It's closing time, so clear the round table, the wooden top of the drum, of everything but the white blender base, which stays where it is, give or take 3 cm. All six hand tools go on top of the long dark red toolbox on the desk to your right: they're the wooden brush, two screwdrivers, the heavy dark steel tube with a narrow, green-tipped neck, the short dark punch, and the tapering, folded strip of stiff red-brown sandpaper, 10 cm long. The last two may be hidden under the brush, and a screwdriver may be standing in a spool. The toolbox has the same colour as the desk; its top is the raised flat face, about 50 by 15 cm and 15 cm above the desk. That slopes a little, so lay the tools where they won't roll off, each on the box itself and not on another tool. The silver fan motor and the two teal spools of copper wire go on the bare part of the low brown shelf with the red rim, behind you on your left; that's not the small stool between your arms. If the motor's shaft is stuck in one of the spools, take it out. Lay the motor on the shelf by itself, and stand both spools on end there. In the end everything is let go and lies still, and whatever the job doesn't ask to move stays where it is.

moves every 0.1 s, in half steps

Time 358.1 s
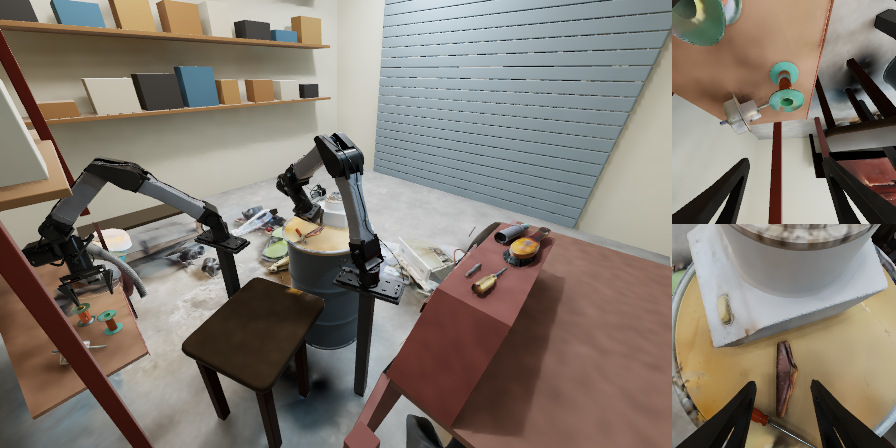C529 R480638497529587539580500440060 L310660410533587463577498564080

R514576503
R514570503
R510544503
R508524503
R510512501
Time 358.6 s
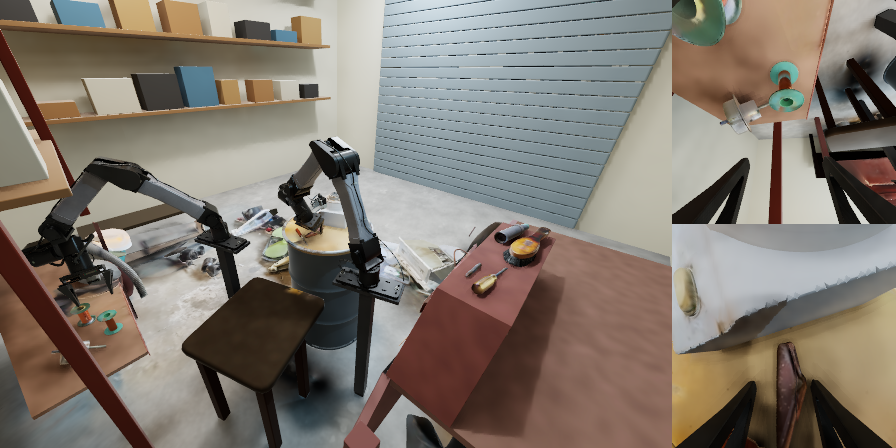C529 R479647498528587540579502439060 L310660410533587463577498564080

R514510497
R517512493
R517512493494498498500
R515510493494498498460
R515510493496500498460
